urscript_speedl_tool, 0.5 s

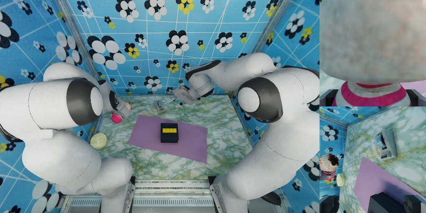R 122 688 606, -72 69 -9, 67 73 16, 77. L -285 731 523, 13 99 -4, 89 -13 -44, 67. Camera 881, -1 77 63, 100 1 0

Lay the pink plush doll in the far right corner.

speedl(in_tool([-0.062, -0.008, -0.062, 0.65, 0.13, 0.13]), a=5) # right
rq_move(0) # right
speedl(in_tool([0.080, 0.115, -0.006, -0.52, 0.12, -0.15]), a=5) # left
rq_move(55) # left
